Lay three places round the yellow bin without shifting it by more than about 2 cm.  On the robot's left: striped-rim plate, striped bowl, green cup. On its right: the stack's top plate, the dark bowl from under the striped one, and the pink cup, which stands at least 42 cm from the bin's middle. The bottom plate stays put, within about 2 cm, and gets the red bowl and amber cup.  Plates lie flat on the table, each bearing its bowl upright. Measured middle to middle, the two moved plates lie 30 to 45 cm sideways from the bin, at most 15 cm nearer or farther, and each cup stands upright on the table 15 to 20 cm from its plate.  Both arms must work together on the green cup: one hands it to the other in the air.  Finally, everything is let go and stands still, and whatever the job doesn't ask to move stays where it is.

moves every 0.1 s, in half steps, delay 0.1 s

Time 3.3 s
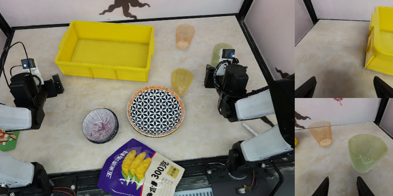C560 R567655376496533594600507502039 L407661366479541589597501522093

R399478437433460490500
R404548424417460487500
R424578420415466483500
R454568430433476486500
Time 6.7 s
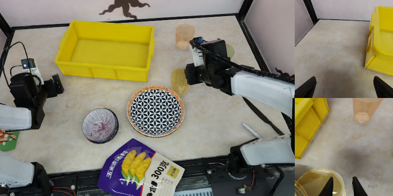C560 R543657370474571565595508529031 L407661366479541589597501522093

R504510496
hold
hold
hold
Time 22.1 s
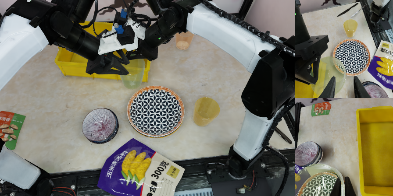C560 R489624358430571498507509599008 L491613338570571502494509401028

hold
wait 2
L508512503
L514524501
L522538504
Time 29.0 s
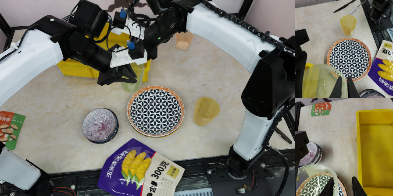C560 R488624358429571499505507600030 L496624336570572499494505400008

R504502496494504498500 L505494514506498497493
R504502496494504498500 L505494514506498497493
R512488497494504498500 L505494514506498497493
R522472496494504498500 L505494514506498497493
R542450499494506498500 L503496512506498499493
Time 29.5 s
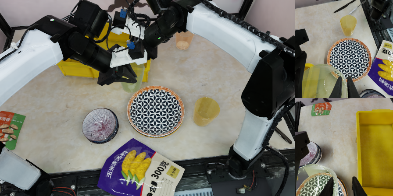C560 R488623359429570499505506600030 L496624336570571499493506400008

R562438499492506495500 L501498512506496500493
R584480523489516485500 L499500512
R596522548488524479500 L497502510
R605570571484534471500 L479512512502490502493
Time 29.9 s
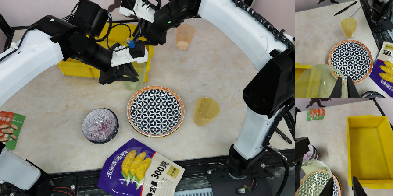C560 R496613365428569508512502599030 L497623337571570500493507401008

R605596587485538467500 L459520515502484502493
R604608599485542465500 L426536522500474504493
R602606603487542467500 L401546534500466504493
R602598607491544467500 L376558546502456504493
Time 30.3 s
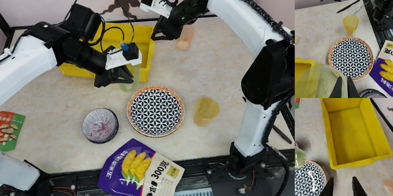C560 R511624381440578518532503595030 L491626338572570505500507400008

R599588611494546469500 L364566549502452504493
R597580608496546472500 L355570550502448504493
R594578604496544472500 L355570554504448504493
R581570585494538475500 L355568552504448504493
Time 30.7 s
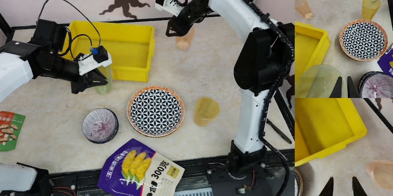C560 R526636400457585529552497585030 L469636343568570522526506403008

R569562568494534479500 L355568552504450504493
R555550545493528483500 L368562545504456504493
R547542534493524485500 L382558540504460504493
R533530519493516489500 L417556531504474504493
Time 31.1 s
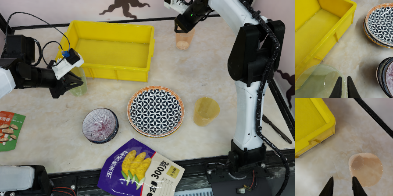C560 R536644412469588536564492576030 L447645350559570540551506414008

R522524506493512491500 L442558523502482504493
R515522493491508493500 L467556515500490504493
R511520489490506495500 L477554508498494504493
R507520487490504497500 L483546507496496504493
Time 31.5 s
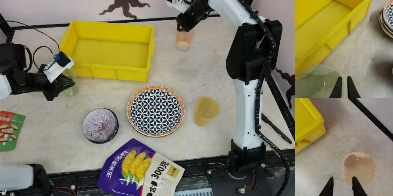C560 R538645415474589538567489573030 L440651352555569547558508419008

R507520487490504497500 L486542505496496504493
R507520487490504497500 L486538503496496504493
R505520486490502497500 L486538501494496503493
R505518488490500497500 L486534501494496503493
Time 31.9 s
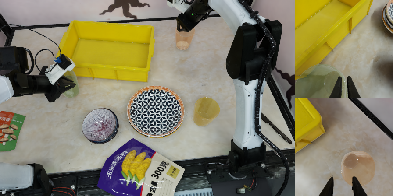C560 R539646415475589537568489572030 L440653353555568548558510419008

R503512490492500497500 L486530501492496503493
R500504494 L486530497492496503493
R500494500 L486528497492496503493
R498488504 L486528497492496503493
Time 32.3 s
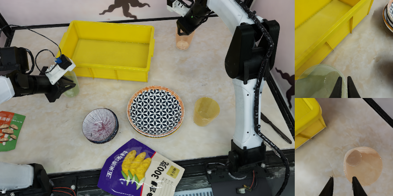C560 R539649413476591533568492572030 L439654354555568548558510419008

R498490504 L488526497492496503493
R498494502 L490518497496498504493
L494508498
hold
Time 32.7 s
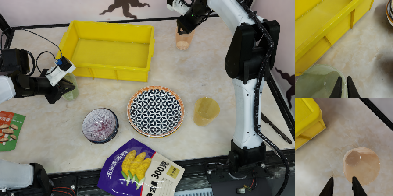C560 R539648414476591534569491572030 L438657353554570547560508420008

hold
hold
hold
R498512506 L502498500500500500519
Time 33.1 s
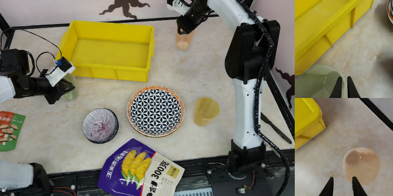C560 R539648414476591534569491572030 L438658353553571547560508420008

R493524509 L502498500500500500519
R489540515 L500484498500500500515
R486554519 L499468494
R489560517500500502500 L493440489
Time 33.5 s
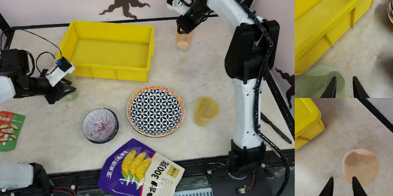C560 R539649415476591535569491572030 L438658353553571547559508420025

R487558513 L489410487
R487544511 L487392485
R485534511 L490396477
R485528509 L494426469494502496500
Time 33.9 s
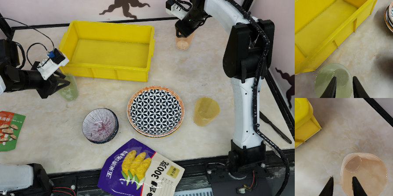C560 R539655417476591535569491572030 L435646353551570550560512421025

R486530505 L499446468490502495500
R488530501 L506468472491504493500
R488526499 L512474479495504494500
R488524499 L511478485499504494500
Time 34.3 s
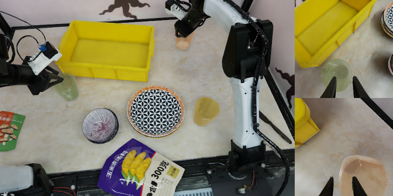C560 R538656418476590536569490572030 L433640351550572548561510421025

R488522497 L511478489500504494500
R488522497 L511478493500504494500
R490522497 L511476493502502494500
R494514498 L508478495502502494500
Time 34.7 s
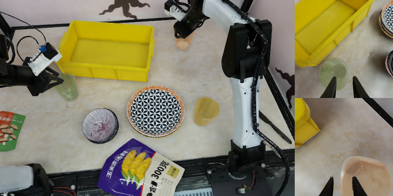C560 R537657418475590535569491572030 L433640350551572546560508420025

R498506500 L506482497
L504490500
R500496502
hold
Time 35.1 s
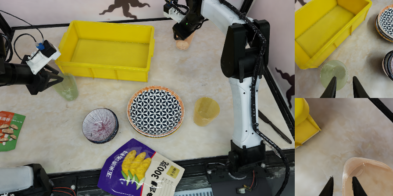C560 R537659418475591534569491572030 L434637349553571547559509420025

hold
L500504502
hold
hold
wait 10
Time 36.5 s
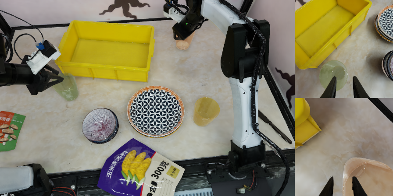C560 R537659418475590534569491572030 L434637349553571547560508420025

hold
hold
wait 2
R500500498500500498470
R500500498500500498470
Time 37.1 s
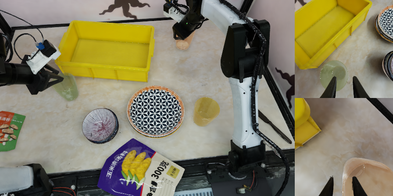C560 R537659418475590535569491572021 L434637350553570547560508420025

R502500500500500500489
hold
hold
hold
